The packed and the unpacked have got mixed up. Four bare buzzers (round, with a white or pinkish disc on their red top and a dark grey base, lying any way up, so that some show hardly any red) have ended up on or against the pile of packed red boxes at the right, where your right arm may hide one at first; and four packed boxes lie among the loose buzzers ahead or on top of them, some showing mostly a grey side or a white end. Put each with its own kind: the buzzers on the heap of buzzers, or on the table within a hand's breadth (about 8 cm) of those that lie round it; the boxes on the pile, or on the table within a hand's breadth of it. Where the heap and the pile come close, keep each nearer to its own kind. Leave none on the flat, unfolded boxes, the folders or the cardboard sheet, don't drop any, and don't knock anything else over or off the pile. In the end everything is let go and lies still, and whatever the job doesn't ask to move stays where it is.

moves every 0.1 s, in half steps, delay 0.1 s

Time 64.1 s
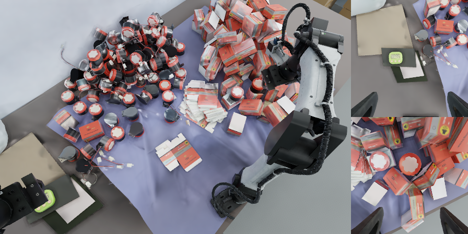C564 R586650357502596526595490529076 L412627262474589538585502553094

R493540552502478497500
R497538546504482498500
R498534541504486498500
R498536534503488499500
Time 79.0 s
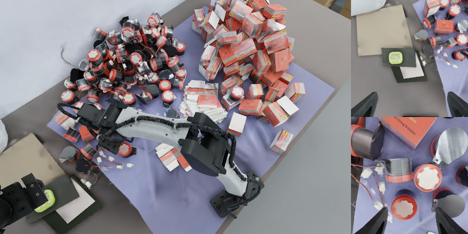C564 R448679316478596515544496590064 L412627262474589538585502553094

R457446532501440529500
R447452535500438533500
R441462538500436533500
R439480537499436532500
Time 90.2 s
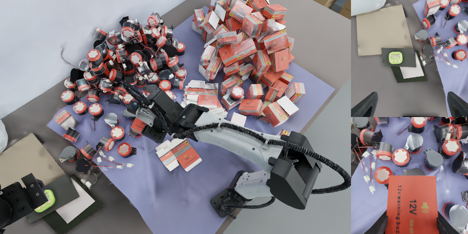C564 R478665321445579525541500591050 L412627262474589538585502553094

R598484521510554506500
R605490516510554504500
R606494515508554503500
R612498509507554500500
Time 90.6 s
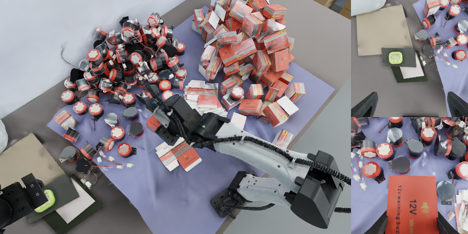C564 R490664321449577538559500581050 L412627262474589538585502553094

R615502508504556498500
R617506505504556498500
R617508505503554495500
R621512503503554495500
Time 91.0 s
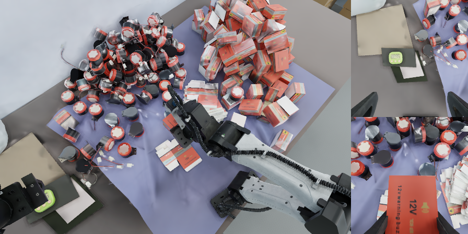C564 R504664321457577548575501566050 L412627262474589538585502553094

R622512501503554495500
R621514498501554494500
R620514497501552494500
R618514496501552494500
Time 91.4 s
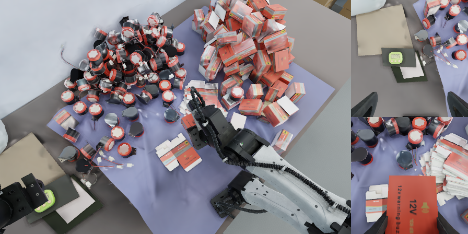C564 R519665321468577555588502547050 L412627262474589538585502553094

R620516493501552491500
R620516490501550491500
R618518489501550491500
R616520488500548493500
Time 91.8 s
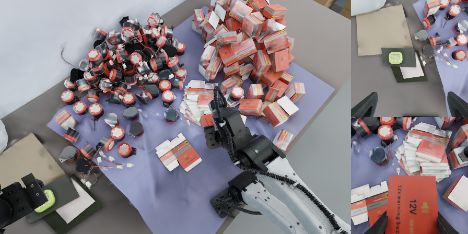C564 R534665320482578560597503526050 L412627262474589538585502553094

R613520486498546492500
R608518482498542492500
R597518481497534493500
R593520480497530493500
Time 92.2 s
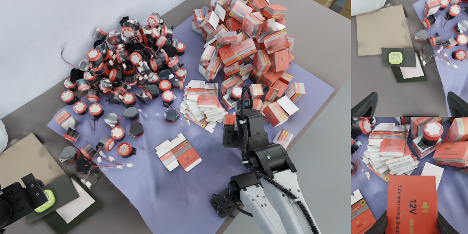C564 R552666320501577563600502496050 L412627262474589538585502553094

R588520480496528495500
R583522481496528495500
R580520486498528496500
R573530493499524494500
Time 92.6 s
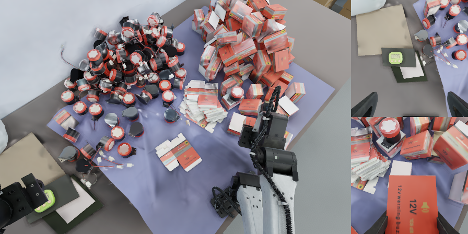C564 R568668317516579559596502473050 L412627262474589538585502553094

R572536502499522494500
R556550521503510492500
R543556536508502491500
R527552540511494490500
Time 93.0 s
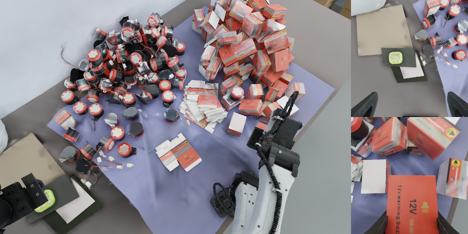C564 R578676315522583551591501459050 L412627262474589538585502553094

R523542538514496490500
R521528534516496486500
R521524527516498486500
R518514521515498488500
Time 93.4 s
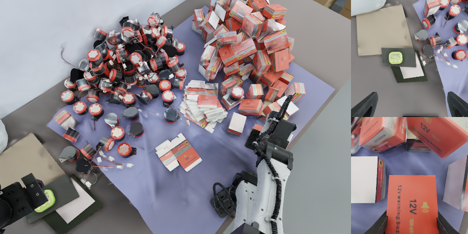C564 R579686318520584551592502461050 L412627262474589538585502553094

R514512518512498489500
R515512517512500489500
R513516513511500490500
R513514510509500489500
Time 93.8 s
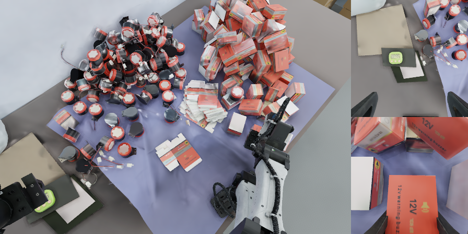C564 R579689319521582553592502461050 L412627262474589538585502553094

R511510512509500489500
R513508513509500489500
R513512510508500491500
R514512508508500491500
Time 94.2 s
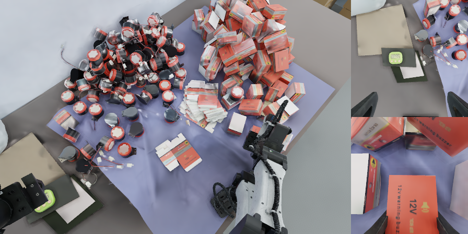C564 R579692319521582553592501461050 L412627262474589538585502553094

R512506507508500491500
R511498509508500491500
R511496509508500491500
R510496506507500493500
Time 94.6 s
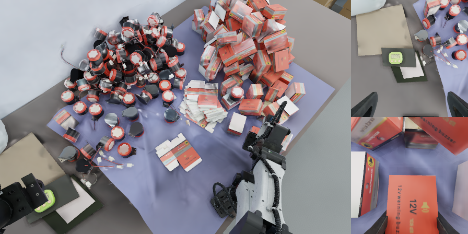C564 R579693320521582554592501461050 L412627262474589538585502553094

R510498506507500493500
R510498506505500492500
R508498505505500492500
R508496503504500493500
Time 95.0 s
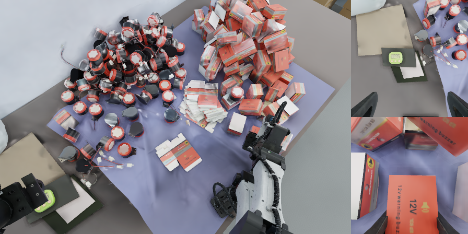C564 R580694320522581555592501462050 L412627262474589538585502553094

R506498501
R504498500
hold
hold
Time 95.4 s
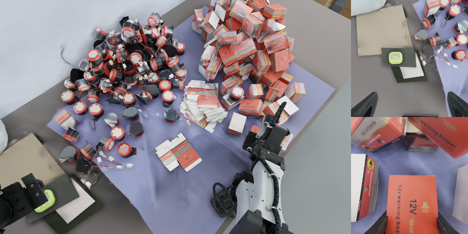C564 R580694321522580556593500462050 L412627262474589538585502553094

R503498499500502500514
R503498499500502500512
R503498499500502500508
hold
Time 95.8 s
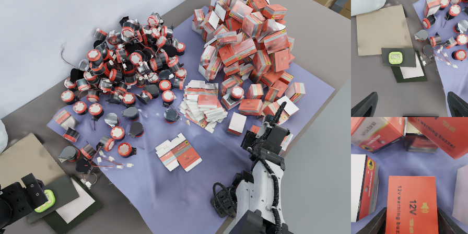C564 R580694321523580556593500462062 L412627262474589538585502553094

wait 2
R498478492
R495456485
R490434478
R486424470494500501500
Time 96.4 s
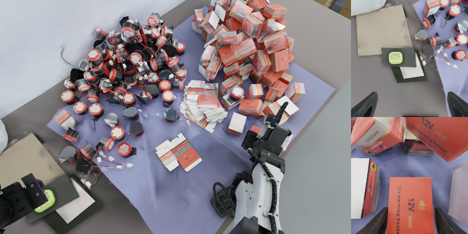C564 R581689321524577559592500462062 L412627262474589538585502553094

R480430476484494507500
R475440484476488508500
R471446501470478510507
R468454513468472510507
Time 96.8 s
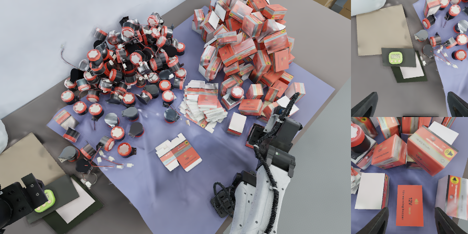C564 R580674321525576560593499463064 L412627262474589538585502553094

R465460525466470509508
R462458535468468510500
R459466543469466509500
R461472547470466507500
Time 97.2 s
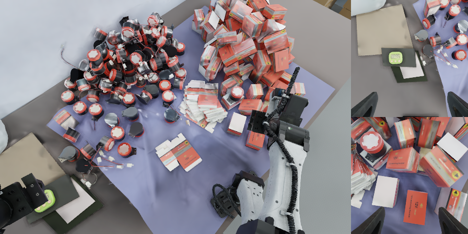C564 R578665329515583553597497476073 L412627262474589538585502553094

R458486549468466506500
R458488552467466503500
R459496554467466503500
R462502554466468502500
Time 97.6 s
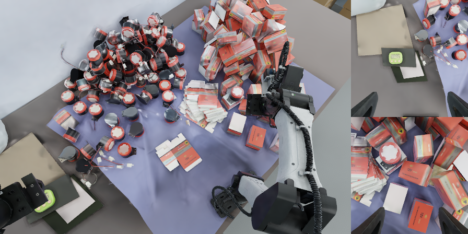C564 R573660341506589545600497493073 L412627262474589538585502553094

R463508552466466502500
R463512548465466499500
R471514524471474501500
R473520514472476499500
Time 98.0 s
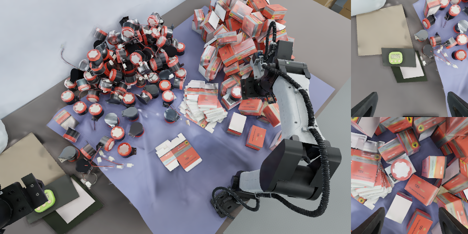C564 R570660354501593537600496508073 L412627262474589538585502553094

R474522507474480500500
R473524514474480500500
R476524511477482500500
R480526502477486500500
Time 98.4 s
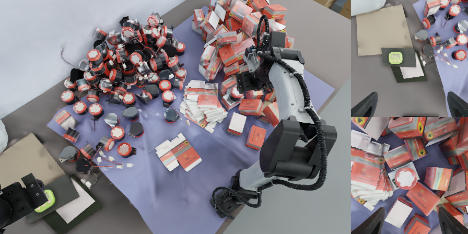C564 R567661360499595531598496517073 L412627262474589538585502553094

R482524496478488501500
R483524494479488499500
R484524492479488499500
R484526492479488499500
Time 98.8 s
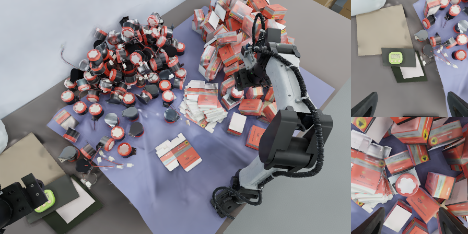C564 R566663363498596529598495521073 L412627262474589538585502553094

R485524493479490499500
R486522489481492500500
R486518484481492500500
R487516483483494501500
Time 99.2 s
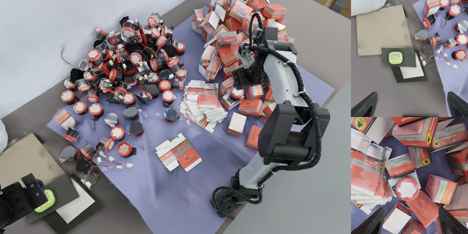C564 R566664365498596527597495524073 L412627262474589538585502553094

R487514483483494501500
R488516481483496501500
R487516480483496501500
R489516479486496500500
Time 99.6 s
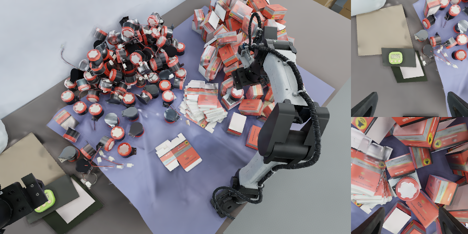C564 R565664365498597526597496525073 L412627262474589538585502553094

R493510481488498500500
R499504487493498500500
R499502494
R501500498
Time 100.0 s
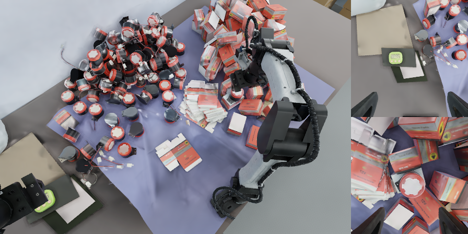C564 R564666363497598520596497527073 L412627262474589538585502553094

hold
hold
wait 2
R504518509501492503500
R505538515500482504500
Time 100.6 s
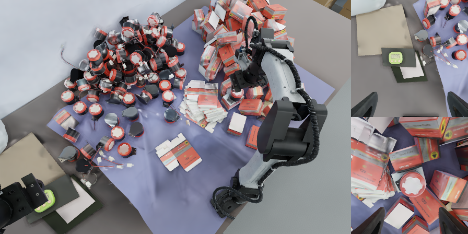C564 R564666362497598520596497528073 L412627262474589538585502553094

R503558521501478506496
R504570524500478507500
R500574523505484508500
R493572526506490509500
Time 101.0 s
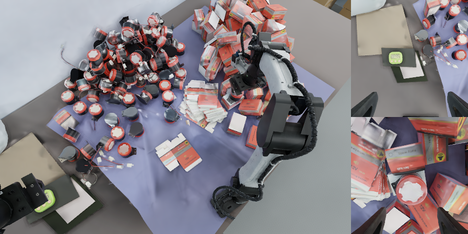C564 R565673363496599515593498537069 L412627262474589538585502553094

R491562522507496507500
R490550524509498508500
R490534520509498508500
R490522515509498508500
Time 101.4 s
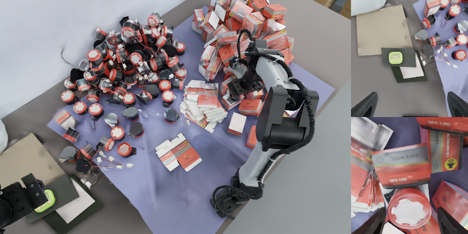C564 R566682365496599515592498539069 L412627262474589538585502553094

R488514511506500509495
R489514507505500508495
R488514504504500509490
R490514505504500509490
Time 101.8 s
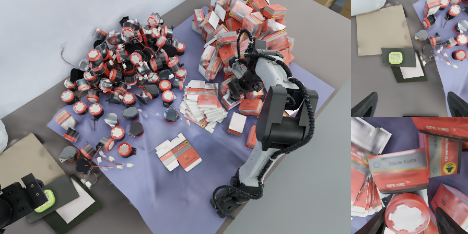C564 R566682366496599516592498540063 L412627262474589538585502553094

R491512504503500507490
R493508503502500504490
R496504502502500504490
R499500502502500501490
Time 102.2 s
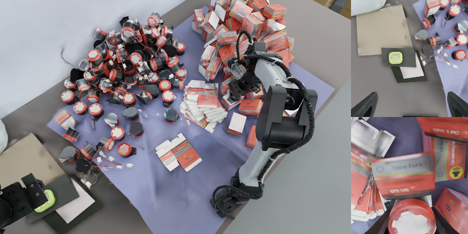C564 R564684367493598517592500540050 L412627262474589538585502553094

R499500502502500501495
R500500500500500500495
R502484497500500500495
R505468492500500500505
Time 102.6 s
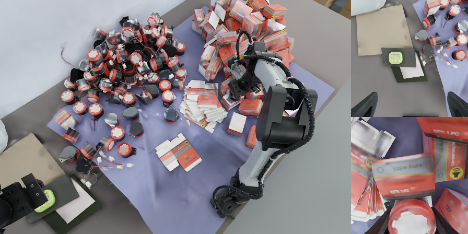C564 R564684367492598518592500540050 L412627262474589538585502553094

R508448486
R512428481
R514408481
R513394480
R508408479
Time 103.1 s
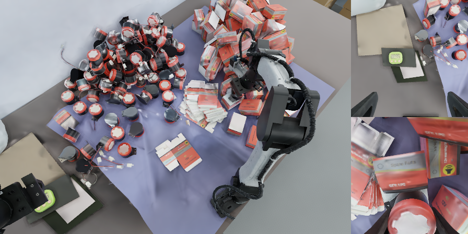C564 R566680367492598517592501539050 L412627262474589538585502553094

R505428477
R501450475
R502458478
R504456482
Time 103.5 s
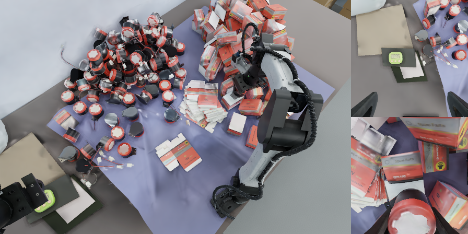C564 R566675366491598518592501540050 L412627262474589538585502553094

R505456484
R503460488
R504472490
R503488492
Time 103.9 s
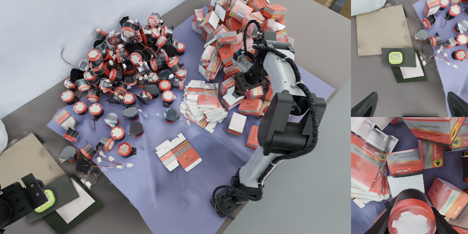C564 R566670365492598519592500540050 L412627262474589538585502553094

R503502495
R503506499
R503504502
R502504504
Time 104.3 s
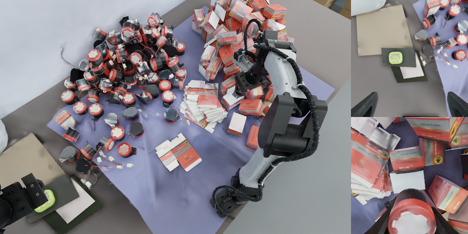C564 R566669364492598518591500540050 L412627262474589538585502553094

R502504504
R502504504
R503504502
R502504504
R502504504
R501504503
R501506503
R502506501
R502506501
R502506501
R500506500
R500506500
R488502497
R477500495499498502500
R454492490499494502500
R435486487499492502500
R415482485499492502500
R411476480500492500500
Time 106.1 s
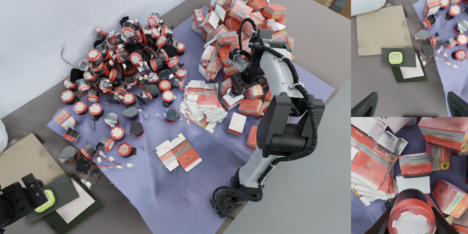C564 R560669364491598518590500545050 L412627262474589538585502553094

R413472474500494500500
R415468470500496500500
R416466469502496501500
R415466470503496499500
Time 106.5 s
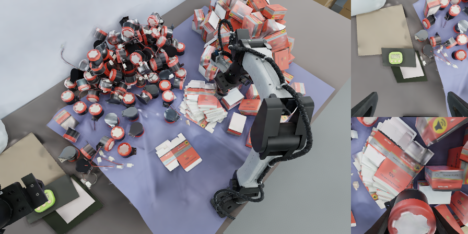C564 R546669363489598516586501551050 L412627262474589538585502553094

R415468470503496499500
R415468473504498500500
R416470476504498500500
R418472480504498500500
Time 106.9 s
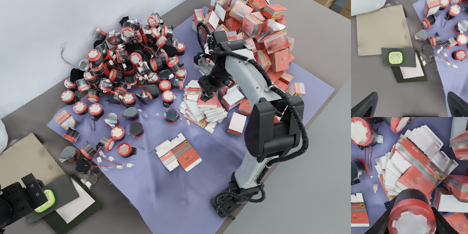C564 R531668360489598514582501557050 L412627262474589538585502553094

R418478480504498500500
R418486480502496501500
R418496480500496500500
R417502481498496499500
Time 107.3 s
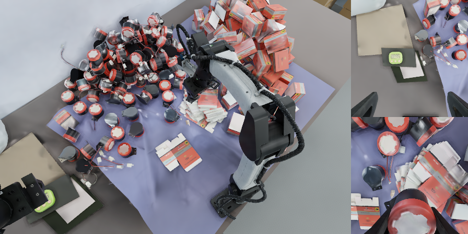C564 R517665357487598516578500562050 L412627262474589538585502553094

R417508481498496499500
R416510483498498499500
R418508484498498499500
R416506487500496500500
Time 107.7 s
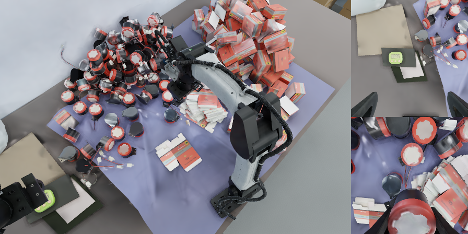C564 R504667354486598514574501567050 L412627262474589538585502553094

R415506485500496500500
R416506483499496497500
R418512484499494497500
R422520482499494497500
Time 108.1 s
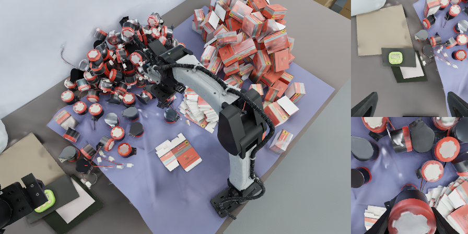C564 R489668353484598514570501571050 L412627262474589538585502553094

R434538480
R441552482499500497500
R457568490
R467574500
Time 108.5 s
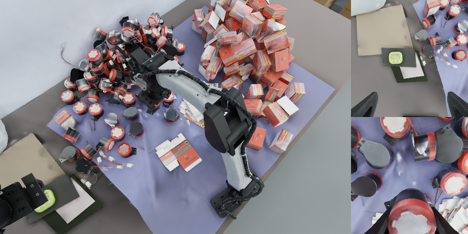C564 R479674349486598511567501575050 L412627262474589538585502553094

R481560504503504502500
R485558505503504502500
R485552505505504503500
R486552503503504502500
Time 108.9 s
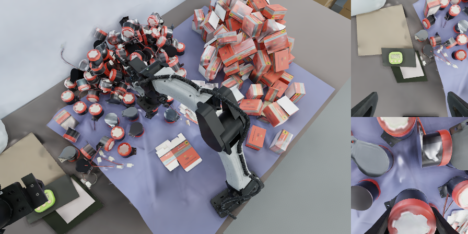C564 R477683349486599510567501575050 L412627262474589538585502553094

R487550501
R487544501
R491540499
R491534499
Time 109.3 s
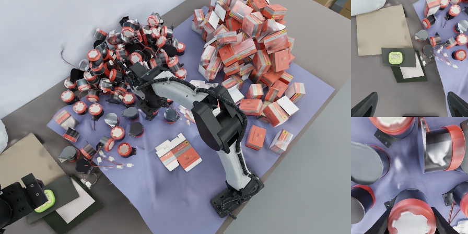C564 R477688350486598511567501574050 L412627262474589538585502553094

R492532497
R492532497
R493534496
R493532496
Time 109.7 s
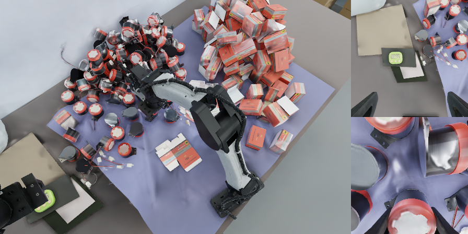C564 R477691350486598511567501574050 L412627262474589538585502553094

R494528494
R494522494
R494518494
R494516494
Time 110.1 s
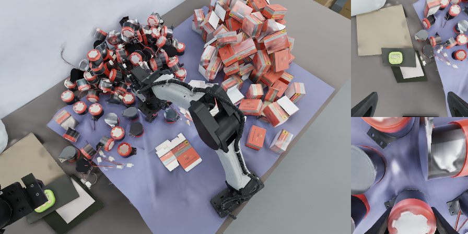C564 R476693350485598511567501574050 L412627262474589538585502553094

R495516492
R495516492
R497514493
R498510496
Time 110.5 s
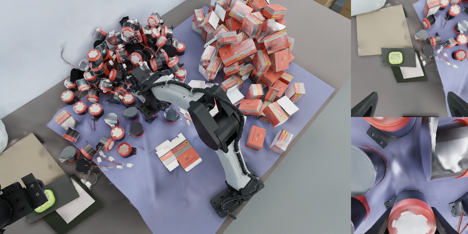C564 R476694349486598512567501574050 L412627262474589538585502553094

hold
hold
hold
hold
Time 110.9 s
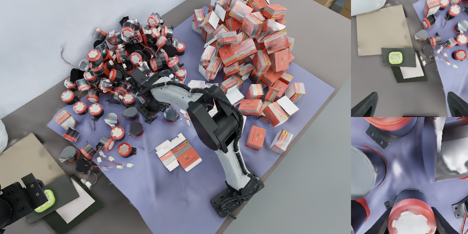C564 R476695349486598512568501573050 L412627262474589538585502553094

R502502501500500500514
R502502501500500500512
R502500501500500500508
hold
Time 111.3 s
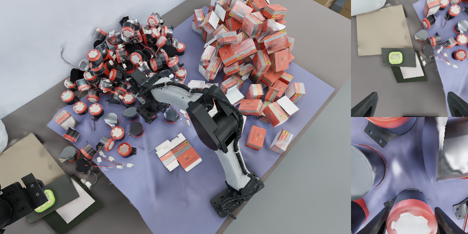C564 R476695349486598512568501573062 L412627262474589538585502553094

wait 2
R503474499
R504452498
R505424496
R505398496
R496384491504498505507
R491376485508498510507
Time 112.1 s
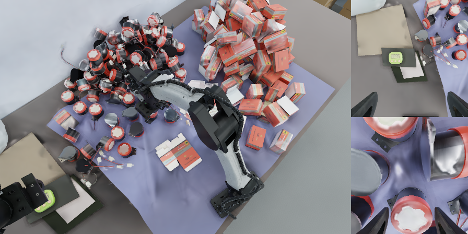C564 R475690350486598512568501573063 L412627262474589538585502553094

R473380476511496512512
R454384471514496516509
R436402470518496521507
R430418468518496523500
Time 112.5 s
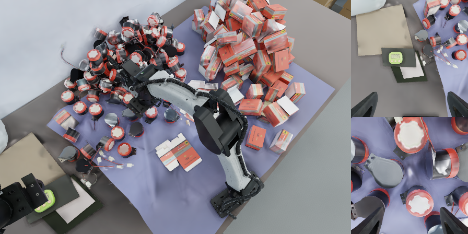C564 R469680348481597516566501575077 L412627262474589538585502553094

R427430473522496525500
R417434481523498531500
R412440485526498533500
R410444486525498535500
